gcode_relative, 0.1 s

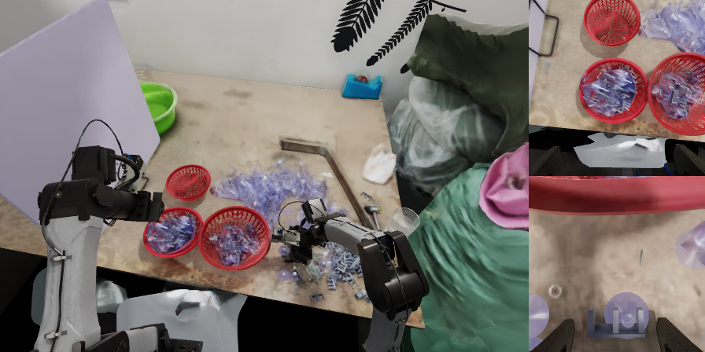R 321 -54 19, -1 55 -83, 100 1 -1, 68. L 273 326 317, 50 0 -87, 1 -100 1, 92. Camera -68 3 879, 64 4 -77, 8 -100 1

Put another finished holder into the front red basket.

T1 G91 G1 X0.8 Y-0.3 Z0.7 A0.0 B0.0 C0.0 S69.0
